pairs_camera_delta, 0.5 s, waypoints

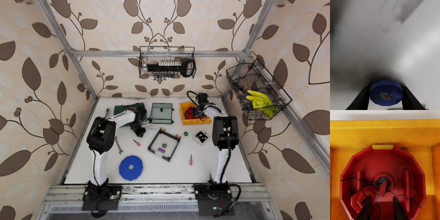R 241 25 1042, -3 17 99, 100 -3 4, 31. L -184 172 982, 0 63 78, 67 58 -47, 47. Camera 885, 0 -63 -78

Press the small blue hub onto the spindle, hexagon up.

R: position x=+0 y=-1 z=-3 grip=+1 | L: position x=+0 y=+0 z=+0 grip=-15
